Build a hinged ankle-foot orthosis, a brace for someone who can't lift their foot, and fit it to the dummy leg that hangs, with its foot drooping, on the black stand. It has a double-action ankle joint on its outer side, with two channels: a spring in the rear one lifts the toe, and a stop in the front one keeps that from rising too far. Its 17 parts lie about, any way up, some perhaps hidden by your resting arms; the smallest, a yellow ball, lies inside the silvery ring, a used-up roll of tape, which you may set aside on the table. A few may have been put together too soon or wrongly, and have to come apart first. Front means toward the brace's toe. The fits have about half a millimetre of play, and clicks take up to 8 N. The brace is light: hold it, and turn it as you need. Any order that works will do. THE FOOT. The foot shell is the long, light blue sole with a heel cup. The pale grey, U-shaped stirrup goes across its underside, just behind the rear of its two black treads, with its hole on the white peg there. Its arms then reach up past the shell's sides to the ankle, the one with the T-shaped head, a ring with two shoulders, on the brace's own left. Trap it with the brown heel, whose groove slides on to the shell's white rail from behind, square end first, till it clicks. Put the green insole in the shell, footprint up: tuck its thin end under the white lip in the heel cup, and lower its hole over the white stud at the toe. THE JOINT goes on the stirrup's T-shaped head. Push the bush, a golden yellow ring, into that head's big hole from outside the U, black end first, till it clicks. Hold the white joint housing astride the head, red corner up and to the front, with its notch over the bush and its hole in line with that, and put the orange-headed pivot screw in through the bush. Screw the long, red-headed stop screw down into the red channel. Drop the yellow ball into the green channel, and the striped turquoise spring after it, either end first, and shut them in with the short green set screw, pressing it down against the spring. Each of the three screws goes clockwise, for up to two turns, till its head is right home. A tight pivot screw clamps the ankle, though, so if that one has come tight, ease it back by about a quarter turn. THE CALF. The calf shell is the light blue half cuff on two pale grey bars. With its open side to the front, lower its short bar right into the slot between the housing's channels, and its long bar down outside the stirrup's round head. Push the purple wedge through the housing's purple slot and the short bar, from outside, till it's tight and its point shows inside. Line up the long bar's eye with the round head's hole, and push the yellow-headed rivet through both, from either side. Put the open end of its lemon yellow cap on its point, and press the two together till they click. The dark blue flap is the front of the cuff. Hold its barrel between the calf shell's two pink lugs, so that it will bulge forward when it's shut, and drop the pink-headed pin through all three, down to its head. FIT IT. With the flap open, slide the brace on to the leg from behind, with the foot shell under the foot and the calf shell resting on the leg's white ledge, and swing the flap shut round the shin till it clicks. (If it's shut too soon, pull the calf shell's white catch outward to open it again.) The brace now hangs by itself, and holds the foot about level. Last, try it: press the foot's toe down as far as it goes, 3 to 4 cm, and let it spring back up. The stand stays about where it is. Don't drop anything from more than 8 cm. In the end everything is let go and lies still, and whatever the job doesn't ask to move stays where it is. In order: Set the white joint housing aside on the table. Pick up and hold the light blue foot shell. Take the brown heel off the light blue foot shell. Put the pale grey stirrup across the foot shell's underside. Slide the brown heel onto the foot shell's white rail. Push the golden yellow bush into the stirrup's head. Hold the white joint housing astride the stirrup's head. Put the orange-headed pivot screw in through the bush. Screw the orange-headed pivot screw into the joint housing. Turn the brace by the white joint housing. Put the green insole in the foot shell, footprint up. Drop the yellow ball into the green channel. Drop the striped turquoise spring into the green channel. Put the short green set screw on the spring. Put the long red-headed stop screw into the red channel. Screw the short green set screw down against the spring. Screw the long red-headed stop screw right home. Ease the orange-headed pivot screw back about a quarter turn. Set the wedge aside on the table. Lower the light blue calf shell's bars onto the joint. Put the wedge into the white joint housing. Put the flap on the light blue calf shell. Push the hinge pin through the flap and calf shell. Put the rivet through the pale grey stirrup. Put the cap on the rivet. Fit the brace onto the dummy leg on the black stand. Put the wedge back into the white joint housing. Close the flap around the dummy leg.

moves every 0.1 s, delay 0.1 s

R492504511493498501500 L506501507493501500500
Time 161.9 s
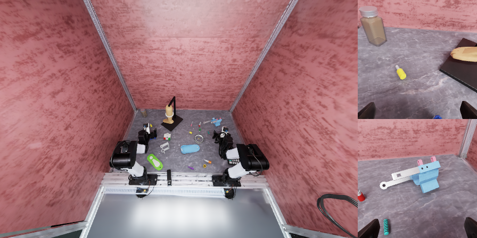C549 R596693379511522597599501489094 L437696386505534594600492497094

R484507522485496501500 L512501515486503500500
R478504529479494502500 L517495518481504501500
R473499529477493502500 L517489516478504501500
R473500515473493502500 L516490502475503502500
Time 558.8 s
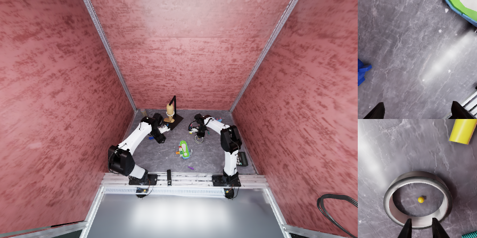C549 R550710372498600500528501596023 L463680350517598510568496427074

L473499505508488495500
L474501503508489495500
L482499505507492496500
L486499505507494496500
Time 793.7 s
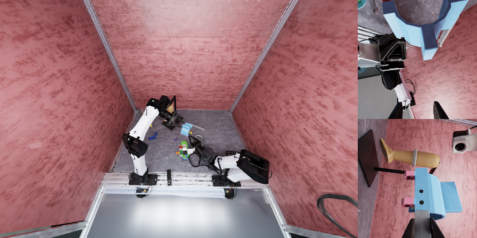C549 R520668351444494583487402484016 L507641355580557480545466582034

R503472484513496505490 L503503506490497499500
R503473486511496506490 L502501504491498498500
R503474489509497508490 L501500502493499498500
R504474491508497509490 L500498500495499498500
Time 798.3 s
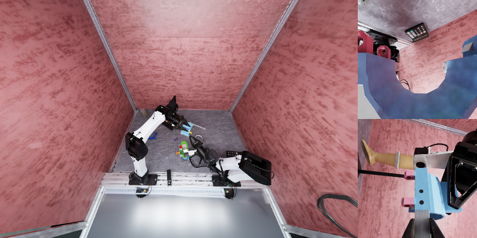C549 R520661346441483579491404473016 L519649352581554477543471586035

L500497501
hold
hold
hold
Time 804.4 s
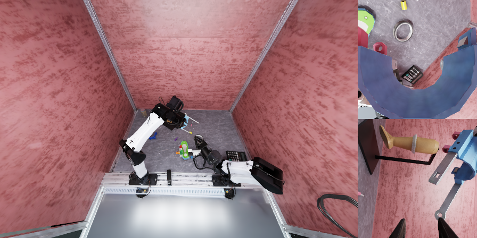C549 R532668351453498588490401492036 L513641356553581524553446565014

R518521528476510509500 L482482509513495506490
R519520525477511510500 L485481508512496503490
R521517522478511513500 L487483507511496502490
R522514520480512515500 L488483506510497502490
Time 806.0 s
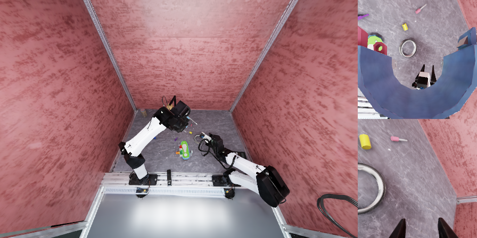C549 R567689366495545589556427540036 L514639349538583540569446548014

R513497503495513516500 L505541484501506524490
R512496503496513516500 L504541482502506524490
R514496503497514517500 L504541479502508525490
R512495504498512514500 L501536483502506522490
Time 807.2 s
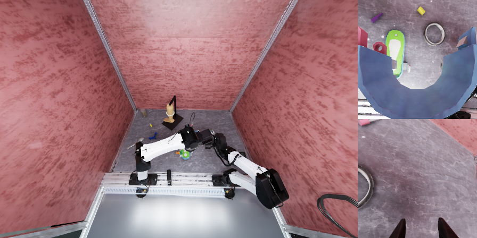C549 R578693365507555583585453525036 L525657327514589544596477518014

R499492505 L489525493503503518490
R499495503 L489525493503503518490
R500496502 L490524492503504517490
R499496502 L490523492503503517490
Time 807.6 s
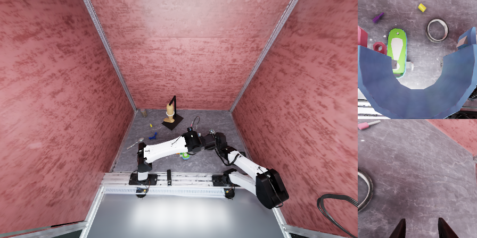C549 R578691366506554584585453524036 L526659324510588545597482513014

R500498502 L490523493503503517490
L490523494503503517490
L489522495503502516490
L488520497503501515490
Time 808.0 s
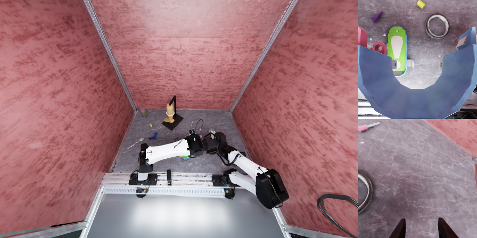C549 R578691366506554584585453523036 L527661322509588547598485509014

L487518499502500514490
L487518501502500513490
L487517501502500513490
L487517501502500513490
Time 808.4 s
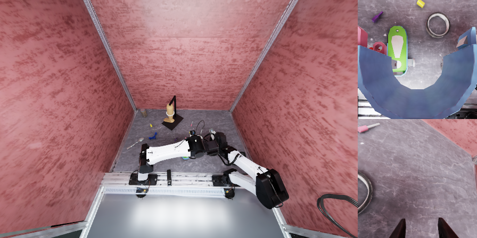C549 R578690366506553584585453523036 L527661322508588547599487509014

L487516501502499512490
L489515501501499511490
L492510500501499507490
L495503500501499504490
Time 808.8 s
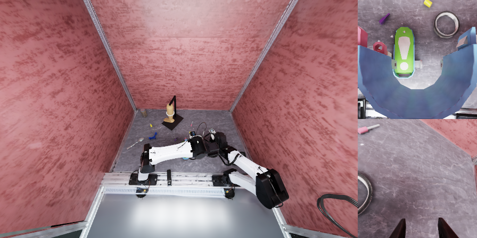C549 R578690366506553585586454523036 L525666322499588548600496508014

L497499500
L499498500
hold
L502499500
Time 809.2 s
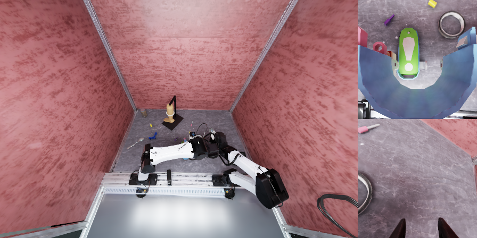C549 R578690366506553584585453523036 L523666322497587549600499509014

L502499500
L502498500
L502498500
L502498500
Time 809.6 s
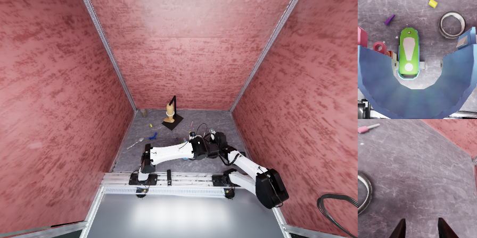C549 R578690366506553584585453523036 L524666322497587549600498509014

hold
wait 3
L494502500
L489504499
L488504499
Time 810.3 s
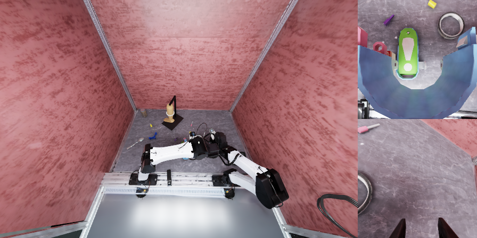C549 R578690366506553584585453523036 L523667322496587549600499509014

L487500500500501499490
L488494500500501497490
L487494500
L488495500
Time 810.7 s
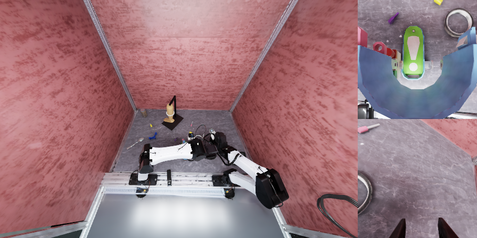C549 R578690366506553584585453523036 L520668321495587549600501509014

L490499500
L491502500
L493502501
L495499501
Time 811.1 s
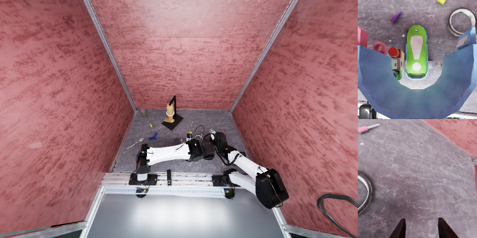C549 R578690366506553584585453523036 L518670321495587549600501509014

L497496501
L496495501
L495495501
L495495501
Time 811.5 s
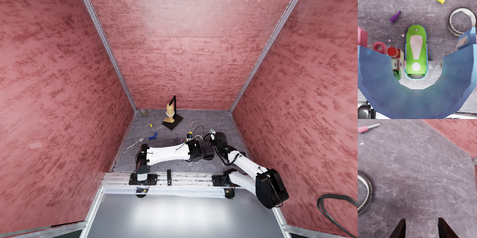C549 R578690366506553584585453523036 L518670321496587549600500509014

L496496501
L498498501
hold
L500502500
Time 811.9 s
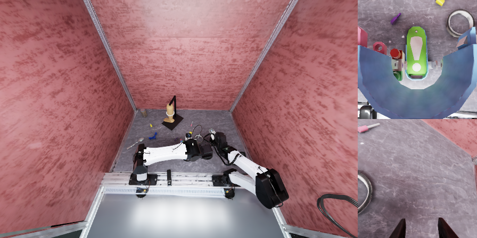C549 R578690366506553584585453523036 L517668321498587549600498508014

L500502500
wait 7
L501503497500501501490
L502504495
L502506496
L502507497
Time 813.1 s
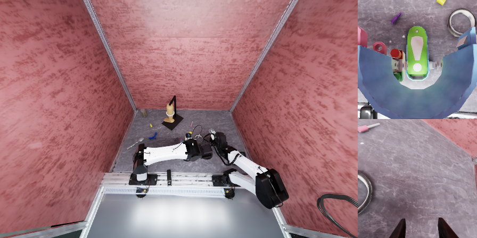C549 R578690366506553584585453523036 L517669321497587549600499508014

L502509497
L503510497
L503509497
L500500500
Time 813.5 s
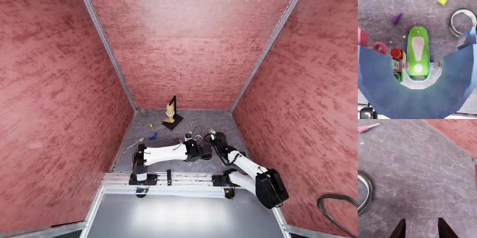C549 R578690366506553584585453523036 L516670322497587550600499508014

L500500500500500500490
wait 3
L501499498
L501497497
L502496496
L503495495
L503496496
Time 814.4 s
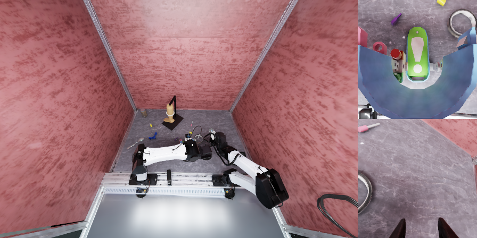C549 R578690366506553584585453523036 L516670322497587550600499508014

L503497496
L503499497
L502499498
L503499498
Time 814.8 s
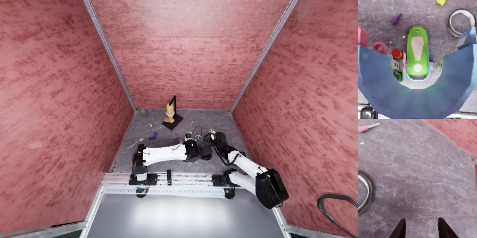C549 R578690366506553584585453523036 L516669321497587550600499507014

L503499499
L503500499
hold
hold
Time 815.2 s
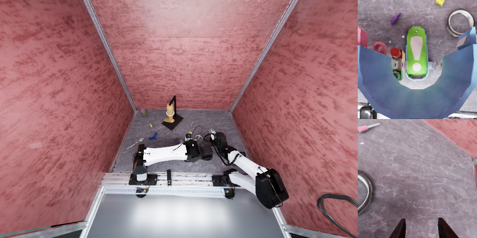C549 R578690366506553584585453523036 L517669321497587550600499508014

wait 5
L500502501
L501503501
L501506501
L501508501
L501511501
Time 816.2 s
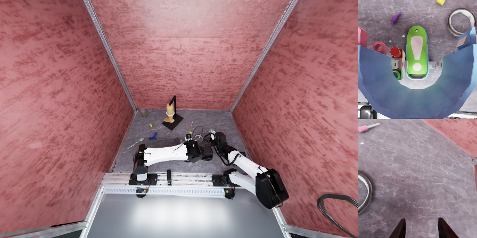C549 R578690366506553584585453523036 L517669321497587550600499508014

L500514500
L500512500
L500511500
L500511500
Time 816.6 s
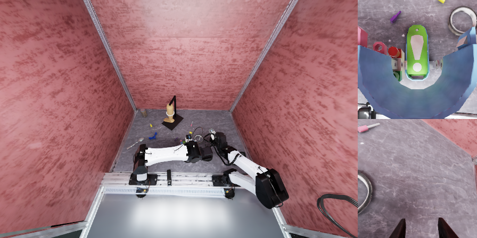C549 R578690366506553584585453523036 L517672321496587550600500508014

L500511500
L500511500
L500511500
L500510500
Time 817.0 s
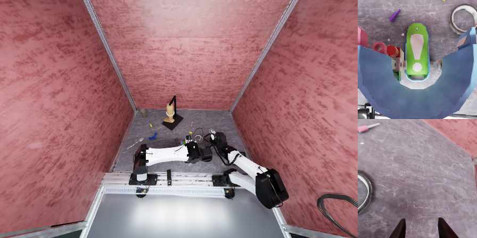C549 R578690366506553584585453523036 L517675321496587550600500508014

L500510500
L499510500
L499509500
L499506500
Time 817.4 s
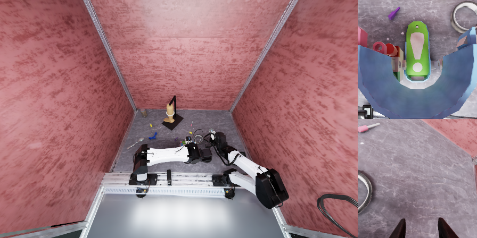C549 R578690366506553584585453523036 L517677321496587550600501508014

L499504500
L499504500
L500504500
L500504500
L500500500500500500490
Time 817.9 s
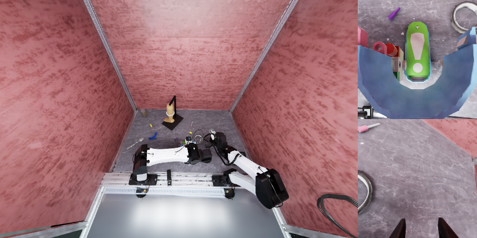C549 R578690366506553584585453523036 L517677321496586550600500507014

hold
hold
hold
L500500500500500500514
L500500500500500500514
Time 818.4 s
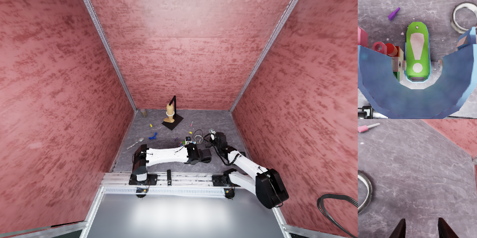C549 R578690366506553584585453523036 L517677321496586550600500507014

L500500500500500500513
hold
hold
hold
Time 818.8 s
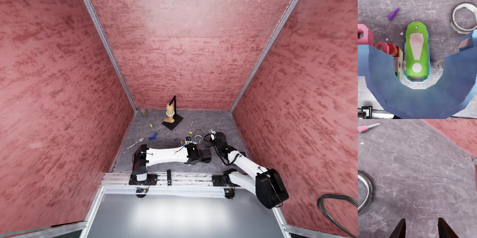C549 R578690366506553584585453523036 L517677321497586551600499507027

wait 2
L499488493
L499477486
R489491493500500505500 L491474481495503500500
R478482487500500510500 L481479479491506501500
R477478487501500510500 L475488482490506503500
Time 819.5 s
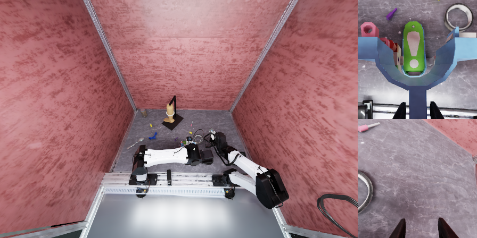C549 R575691364504555584586456525036 L517672316499587549600498505027

R476470486501501512500 L468491487488507500500
R477468485501503513500 L462496492486508499500
R473467481500503514500 L459501496484508498500
R472468479498504513500 L464499505486506494500
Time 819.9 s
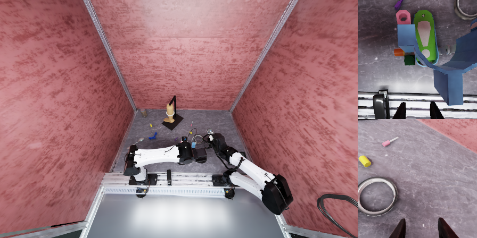C549 R565683359494554584590467527036 L506670315500592538600499502027

R474470478496505512500 L468499511489504491500
R476472477496505511500 L470500516490503490500
R479473475496506509500 L473504520495502491500
R481473474496506508500 L477507523499502491500
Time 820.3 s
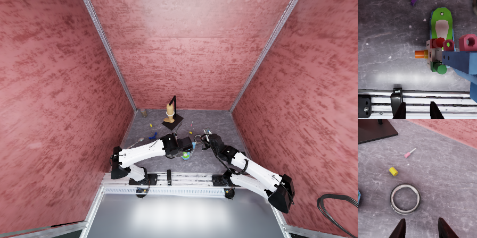C549 R554675352487556582593479530036 L492670321505595529600493506027

R482471474497506507500 L480510524502503491500
R485470475498507505500 L483513527506504493500
R487470474499508504500 L486515529510504494500
R490469475500508503500 L489516530512505495500
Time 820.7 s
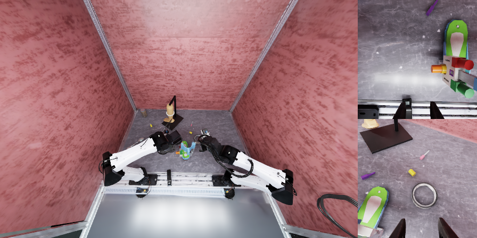C549 R544666344482557580594487531036 L483676329507595531599490508027

R492467476503508501500 L491519533515506496500
R495465477505509500500 L492519537518506498500
R496464478507509500500 L493519538520506499500
R496463480510509500500 L496520540521508500500
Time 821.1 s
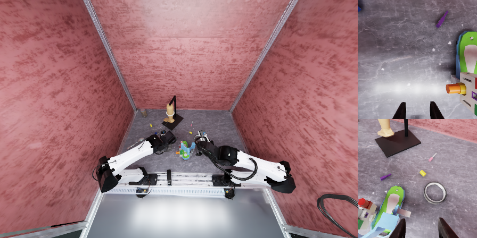C549 R536657335480556581595490530036 L477686336507592539599490505027

R496462481513509499500 L499520542522509500500
R495462482515508499500 L501519542523510501500
R490469481515508500500 L507516542523512500500
R487475480516507501500 L512514542523513499500
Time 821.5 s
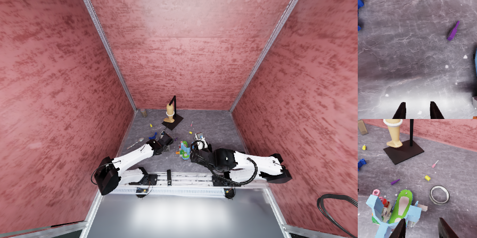C549 R528648327481548585596489527036 L474697343507586550600494496027

R484480481516506502500 L514512540522514499500
R486494483512507503500 L518509537521515498500
R488504485508507504500 L522505535521516497500
R489512486505507505500 L525501534520517496500
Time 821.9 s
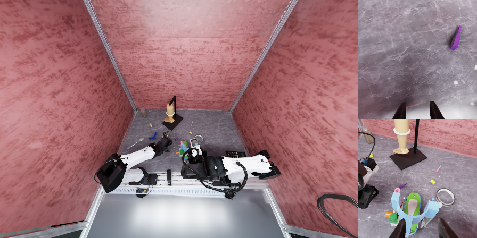C549 R520649320484542589597489523036 L475706350512580559599498483027

R493520487501508505500 L528498530518518495500
R498522489499508505500 L529494527517518494500
R502522491497508503500 L529491523516518493500
R504521492497506501500 L526490520514515493500
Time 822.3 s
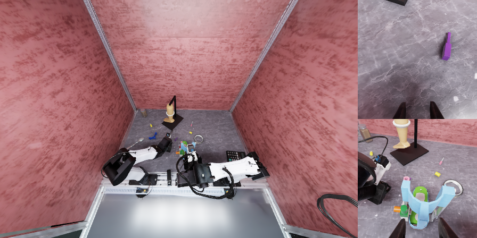C549 R516657316487544589599497516036 L480711355521574563595500469027

R506522493497505499500 L524490518513514493500
R507520494497504497500 L523489516512513494500
R507518495498503496500 L521490514511512494500
R506515495498502496500 L519489513510510494500
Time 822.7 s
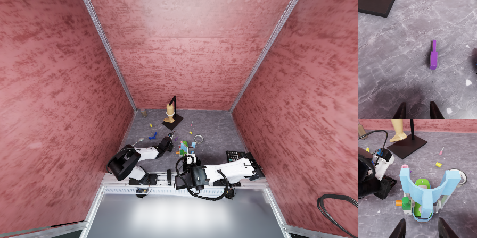C549 R516664314490548587599501511036 L484712357529571564591500459027

R506513496499502496500 L516489512509509494500
R506511496499501495500 L515489511509508495500
R506511496500501495500 L514490510509508495500
R506511496500501495500 L514491510508508495500
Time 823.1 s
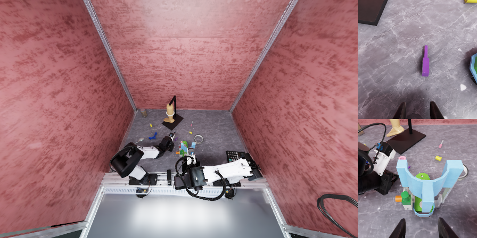C549 R516667313491551586600503508036 L487713358534569565589500454027

R506510497500500494500 L512490509508507495500
R506506498501500494500 L511488509507505495500
R506504498502499494500 L509487508507504495500
R507502499503499494500 L508488508507504495500
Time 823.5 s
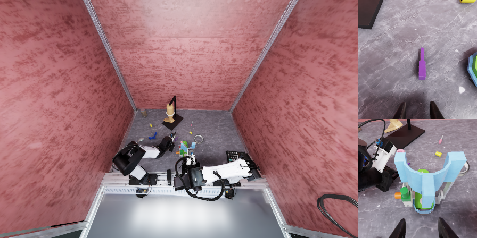C549 R516669312492553585600504507036 L488713359536568564587501451027

R507502499503499493500 L508488507506503496500
R507501499503499493500 L507489507506503496500
R507501500503499493500 L506490506505502496500
R507500500503499494500 L505491505504502497500
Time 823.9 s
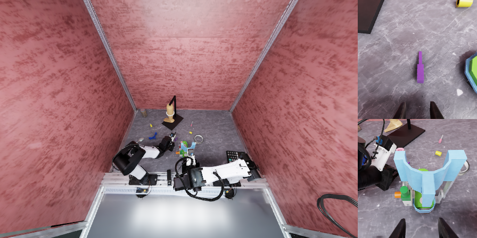C549 R516670312492552585600503507036 L489712360538565566586500449027

R506498501502500495500 L503494503503501498500
R504498501502500497500 L502497502
R502498502 L501498501
R500497501
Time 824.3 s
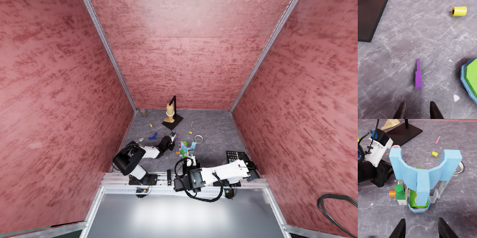C549 R518670312495552585600498507036 L490710361540562567586500448027

R499497501
R499497501
R498497501
R498498501
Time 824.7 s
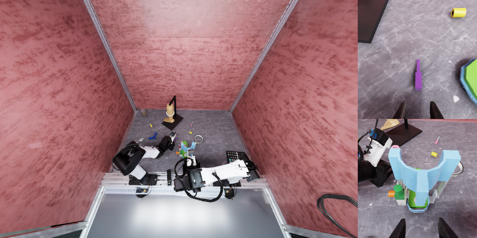C549 R518670312495552585600498507036 L490710361540562567586500448027

R498498500
R499498500
hold
hold
